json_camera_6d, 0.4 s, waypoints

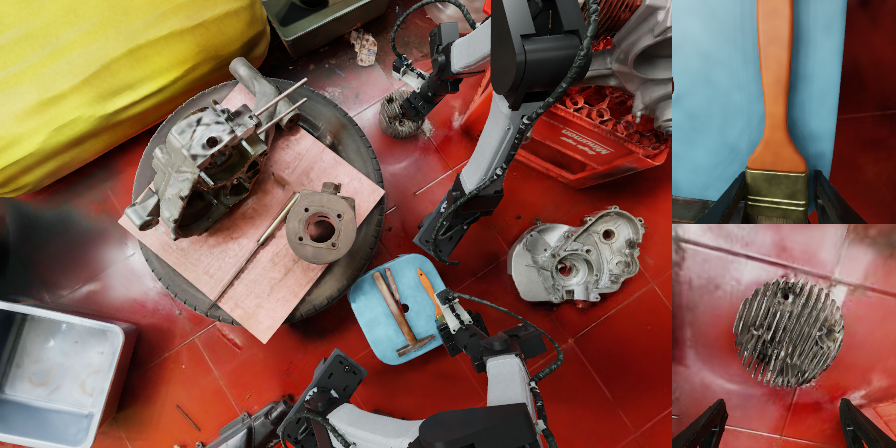R 214 -317 882, -14 -1 99, 69 -72 9, 82. L 275 235 817, -13 -12 98, 88 -46 6, 47. Camera 971, 0 -12 -99
{"right": {"position": [0.214, -0.317, 0.882], "rotation": [-0.714, -0.692, -0.109, 0.686, -0.722, 0.094], "gripper": 0.082}, "left": {"position": [0.275, 0.235, 0.817], "rotation": [-0.450, -0.877, -0.169, 0.884, -0.465, 0.057], "gripper": 0.047}}

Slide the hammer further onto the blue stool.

{"right": {"position": [0.214, -0.317, 0.882], "rotation": [-0.714, -0.692, -0.108, 0.686, -0.722, 0.094], "gripper": 0.083}, "left": {"position": [0.225, 0.246, 0.763], "rotation": [-0.452, -0.889, -0.080, 0.879, -0.459, 0.128], "gripper": 0.047}}
